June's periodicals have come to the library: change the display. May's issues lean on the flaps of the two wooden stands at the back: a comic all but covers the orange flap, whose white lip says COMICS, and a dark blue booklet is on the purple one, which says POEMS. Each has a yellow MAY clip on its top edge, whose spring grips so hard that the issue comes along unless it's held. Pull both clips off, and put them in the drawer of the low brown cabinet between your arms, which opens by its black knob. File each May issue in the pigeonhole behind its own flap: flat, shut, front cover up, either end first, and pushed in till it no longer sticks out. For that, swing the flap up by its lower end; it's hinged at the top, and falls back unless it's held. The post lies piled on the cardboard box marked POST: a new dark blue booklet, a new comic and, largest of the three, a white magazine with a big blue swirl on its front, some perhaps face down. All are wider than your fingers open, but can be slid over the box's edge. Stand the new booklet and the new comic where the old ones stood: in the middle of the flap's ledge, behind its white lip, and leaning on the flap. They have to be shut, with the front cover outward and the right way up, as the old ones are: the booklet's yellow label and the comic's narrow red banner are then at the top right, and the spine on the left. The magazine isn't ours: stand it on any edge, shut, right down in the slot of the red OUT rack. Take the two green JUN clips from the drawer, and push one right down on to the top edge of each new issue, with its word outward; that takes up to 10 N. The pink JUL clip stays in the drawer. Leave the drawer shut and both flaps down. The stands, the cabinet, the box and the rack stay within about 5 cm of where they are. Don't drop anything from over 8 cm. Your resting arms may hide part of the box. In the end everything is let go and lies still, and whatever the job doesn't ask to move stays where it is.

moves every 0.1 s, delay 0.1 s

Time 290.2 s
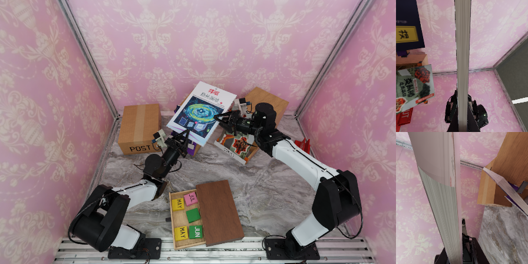C551 R516639384409514540525594522008 L490646369559475577483403481008

R501497502501501501493
R501497502501501501493
R501497502500501501493
R501497502
R501497502
R501497502
R501497502
R501497502
R501497502
R501497502
R501497502
R501498502
R502498502
R502498502
R502498502
R501498501
R501498501
R501498501
R502499502
R502499501
R501498501
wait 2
R501499501
R501499501
R501499501
R501498501
R501498501
L500500500500500500521
L500500500500500500521
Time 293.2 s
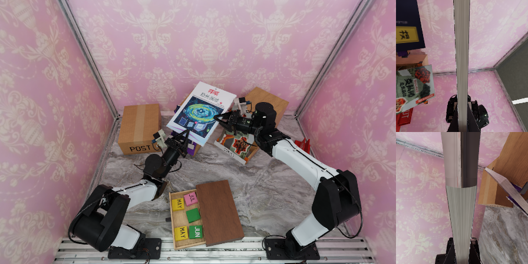C551 R516639384409514540524595521008 L490645369558473577482404480011

R501498501 L500502500499500500516
R500496499504499500493 L501507502496501501500
R500496499505499500493 L501508502496501501500
R499496499505499500493 L501508502496501501500
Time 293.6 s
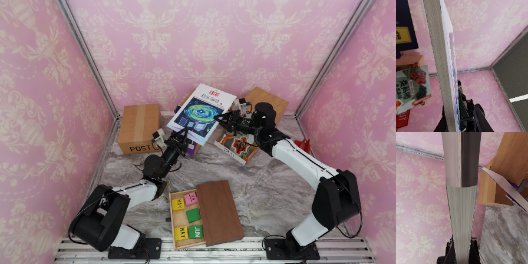C551 R516640384410515540524595518008 L490644368558471576482404477027

R499496499505499500493 L493513491496501501513
R500496499506499500493 L484518479496501501513
R500495499506499500493 L483521477495501501506
R499494498506498500493 L483526474495502503500
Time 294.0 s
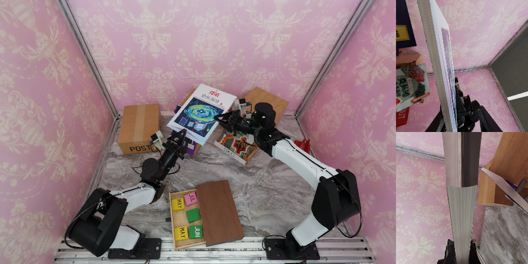C551 R516640385410515541524596517008 L487644362558469575481405475040

R499494497506498500493 L484529473495502505500
R499494497507498500493 L485530475494503506500
R499493496507497500493 L496535474494506513500
R498492495507497500493 L507539475495508520500
